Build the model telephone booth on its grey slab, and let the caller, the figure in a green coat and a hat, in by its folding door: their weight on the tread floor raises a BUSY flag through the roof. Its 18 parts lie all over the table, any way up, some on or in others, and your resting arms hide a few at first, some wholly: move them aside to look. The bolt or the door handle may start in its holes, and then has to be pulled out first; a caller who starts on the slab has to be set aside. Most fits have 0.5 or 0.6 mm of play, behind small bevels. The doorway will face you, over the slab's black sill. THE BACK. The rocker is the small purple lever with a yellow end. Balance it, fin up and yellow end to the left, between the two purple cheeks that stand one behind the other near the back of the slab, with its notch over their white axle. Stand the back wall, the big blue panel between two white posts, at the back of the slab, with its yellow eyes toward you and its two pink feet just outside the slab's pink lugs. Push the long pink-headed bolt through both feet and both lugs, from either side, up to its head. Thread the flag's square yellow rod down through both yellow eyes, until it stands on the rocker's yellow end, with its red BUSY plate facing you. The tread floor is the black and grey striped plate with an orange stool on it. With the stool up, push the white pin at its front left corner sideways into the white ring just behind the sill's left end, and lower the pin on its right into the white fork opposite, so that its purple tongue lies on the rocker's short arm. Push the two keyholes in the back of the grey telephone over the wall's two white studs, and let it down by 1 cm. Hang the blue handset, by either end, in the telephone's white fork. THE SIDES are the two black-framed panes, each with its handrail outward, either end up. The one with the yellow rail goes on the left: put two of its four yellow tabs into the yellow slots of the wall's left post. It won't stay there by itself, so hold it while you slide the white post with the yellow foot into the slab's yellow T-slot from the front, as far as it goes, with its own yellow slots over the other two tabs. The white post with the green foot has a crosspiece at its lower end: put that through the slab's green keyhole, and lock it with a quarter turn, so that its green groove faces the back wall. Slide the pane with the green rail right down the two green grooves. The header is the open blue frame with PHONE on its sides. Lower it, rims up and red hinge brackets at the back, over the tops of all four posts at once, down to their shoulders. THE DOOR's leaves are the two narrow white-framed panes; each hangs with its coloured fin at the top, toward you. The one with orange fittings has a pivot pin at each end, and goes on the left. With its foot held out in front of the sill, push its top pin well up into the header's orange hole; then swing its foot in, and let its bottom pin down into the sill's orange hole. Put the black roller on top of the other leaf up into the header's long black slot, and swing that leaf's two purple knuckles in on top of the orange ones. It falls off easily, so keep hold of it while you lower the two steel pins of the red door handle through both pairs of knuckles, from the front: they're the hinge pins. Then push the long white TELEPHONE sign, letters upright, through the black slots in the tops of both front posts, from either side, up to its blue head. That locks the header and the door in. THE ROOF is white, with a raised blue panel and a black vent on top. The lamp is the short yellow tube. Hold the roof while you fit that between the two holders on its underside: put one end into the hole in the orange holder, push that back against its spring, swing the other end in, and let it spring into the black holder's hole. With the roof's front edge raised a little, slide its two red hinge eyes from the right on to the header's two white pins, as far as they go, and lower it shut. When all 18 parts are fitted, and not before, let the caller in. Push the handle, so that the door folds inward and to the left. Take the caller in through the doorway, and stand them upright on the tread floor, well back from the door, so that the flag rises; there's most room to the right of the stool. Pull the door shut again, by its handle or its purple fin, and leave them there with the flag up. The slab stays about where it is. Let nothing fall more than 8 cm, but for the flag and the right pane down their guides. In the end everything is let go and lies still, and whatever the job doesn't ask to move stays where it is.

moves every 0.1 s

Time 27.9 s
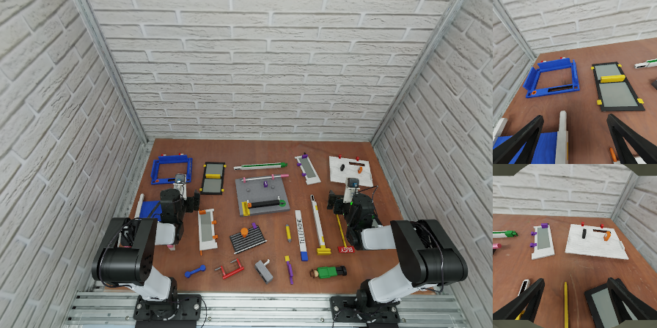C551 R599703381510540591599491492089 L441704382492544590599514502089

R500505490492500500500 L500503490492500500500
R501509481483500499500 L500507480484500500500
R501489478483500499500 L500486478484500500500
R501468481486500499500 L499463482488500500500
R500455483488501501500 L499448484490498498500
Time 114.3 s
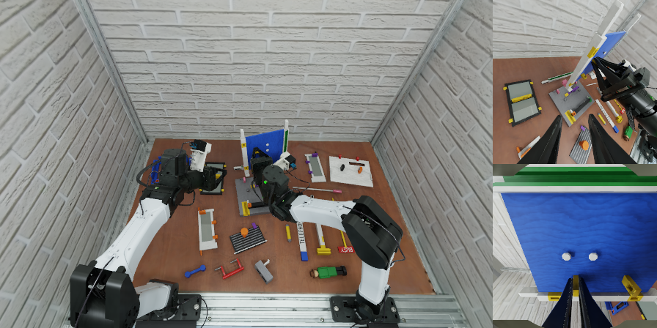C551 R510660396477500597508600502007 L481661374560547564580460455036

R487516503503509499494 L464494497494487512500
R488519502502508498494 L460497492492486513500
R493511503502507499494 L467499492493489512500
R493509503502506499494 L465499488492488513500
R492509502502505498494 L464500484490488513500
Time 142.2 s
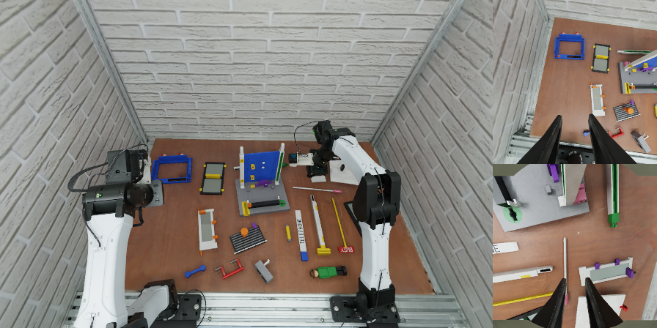C551 R567700403482598513507488599026 L436653347493583556599498514036

R498532490490501503500
R498528488490501503500
R499526488490501502500
R499527487489501502500
R500527486489502502500
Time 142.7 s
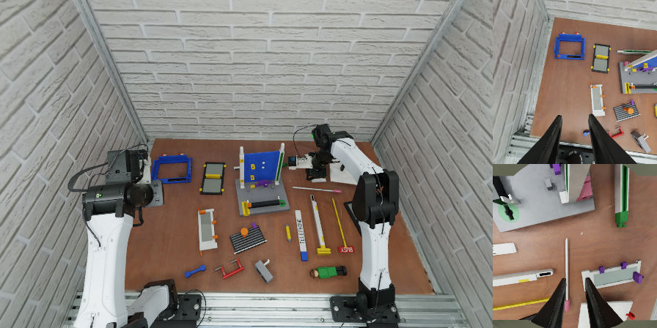C551 R567704402482598511507490599026 L436653347493583556599498514036

R500527486489502502500
R500525487489502502500
R500521489490502502500
R499519490491502502500
R499518490491502502500
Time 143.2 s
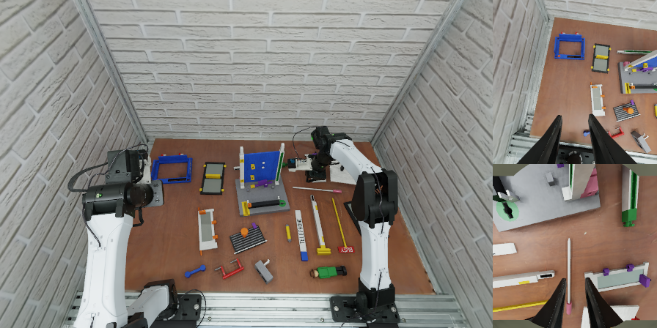C551 R567706401483598509507492599026 L436653347493583556599498514036

R499517490491502503500
R499517490491502503500
R500515490492502502500
R499508492494501501500
R500501495497501501500
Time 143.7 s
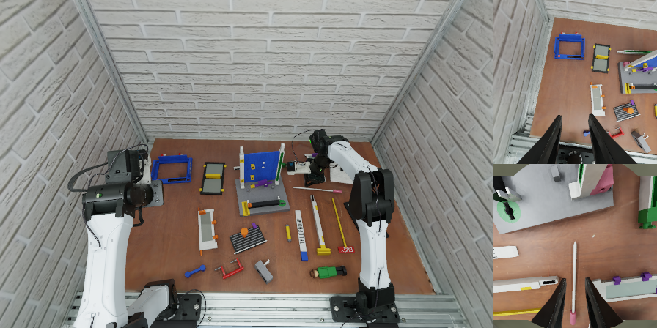C551 R566711399481598502507499600026 L436653347493583556599498514036

R501499497
hold
R501498501
R502498501
R502499501
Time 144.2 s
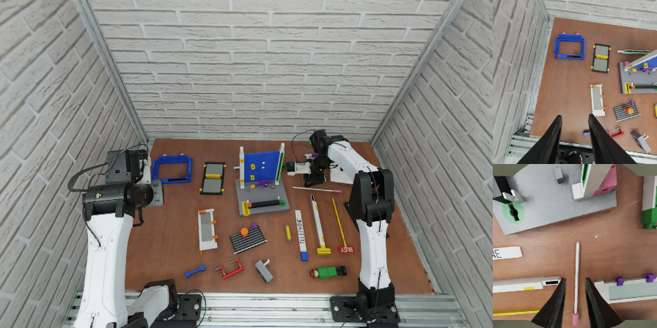C551 R566711398480598501508501600026 L436653347493583556599498514036

R502499502
R501499501
hold
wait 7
R499507502501501500500
R498513502
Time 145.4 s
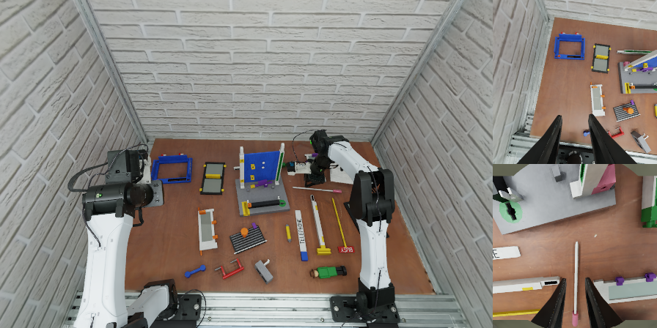C551 R567712398480598501508500600026 L436653347493583556599498514036

R497516502
R497516503501501500500
R497515503
R497516502
R498514502
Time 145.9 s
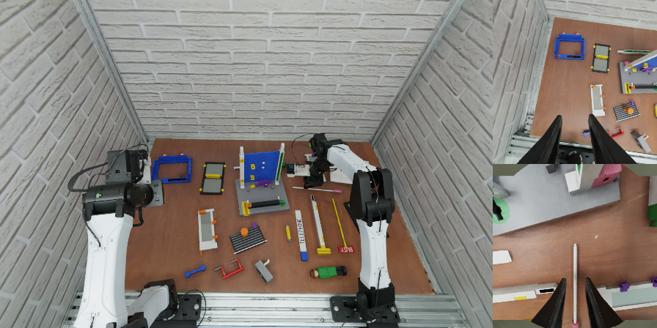C551 R567715399480598503510499600026 L436653347493583556599498514036

R498515501
R498517500
R498519498
R498518498
R498516498
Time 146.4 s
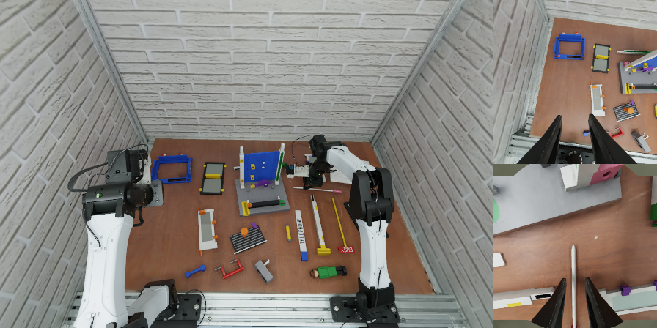C551 R566718400480598504510498599026 L436653347493583556599498514036

R498513499
R498512498
R498511498
R498511498497500499500
R498510497
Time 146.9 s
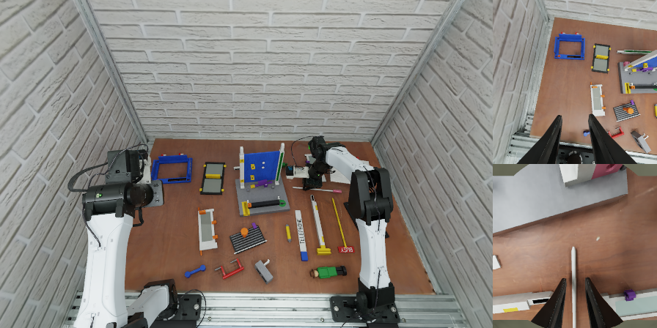C551 R566720399480598503510499599026 L436653347493583556599498514036

R498505499499500499474
R498499500500500500474
R498496501501500500491
R499496501
R500497501
R500496501
R500497501
R500497501
R500497501
R500497501
R500497501
R500497501
R500497501
R500497501
R500497501
R500497501
R500497501
R500497501
R500497501
R500497501
R500497501
R500497501
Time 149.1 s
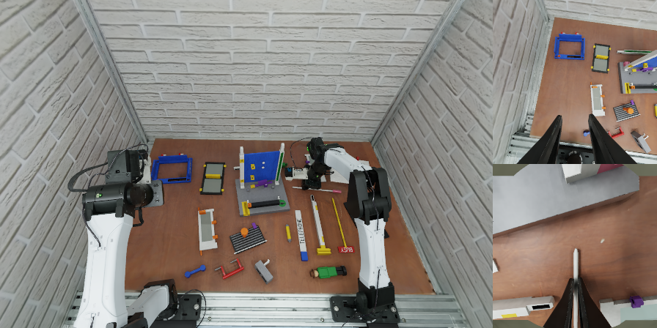C551 R566721399480598502510500599005 L436653347493583556599498514036

R500498501
hold
hold
hold
R501489494497500499496
R502479488495500499496
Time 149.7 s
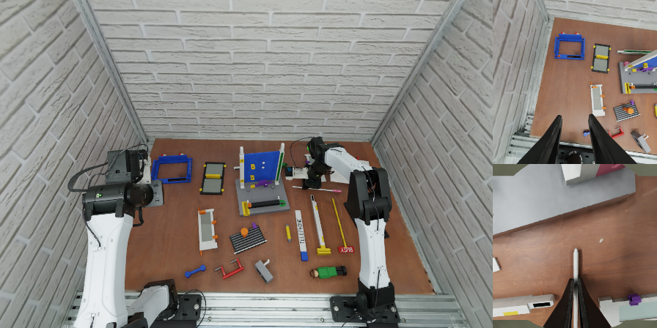C551 R566720399481598502510500599005 L436653347493583556599498514036

R504468488496500499496
R505462488497501499496
R510461482497503498496
R516464475497506497496
R516477476496506497496
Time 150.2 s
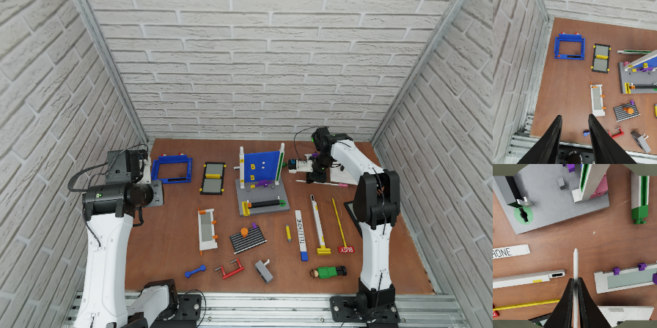C551 R567704396481598504512498599005 L436653347493583556599498514036

R517482470495508496496
R518485468494511495496
R521484462493513495496
R518486471494511496496
R513483471496516495496
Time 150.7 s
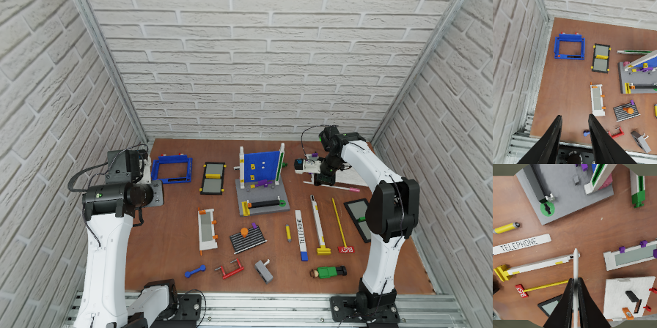C551 R571693386486599506522498597005 L436653347493583556599498514036

R510483469496520494496
R508490471495518494496
R500489476498521494496
R492491479500524493496
R487493478501527493496
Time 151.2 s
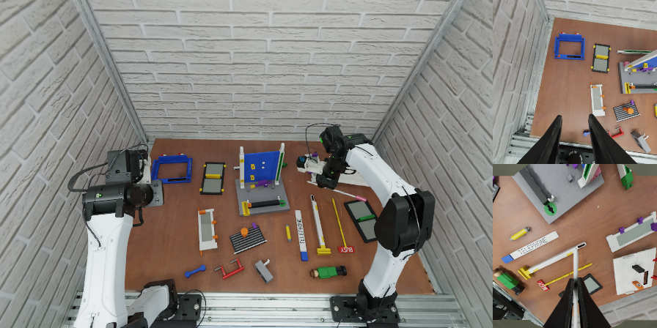C551 R571685378493599511544493589005 L436653347493583556599498514036

R485491479503529494496
R488491480504531495496
R489491482505532495496
R490492483506533496496
R490493483507533497496
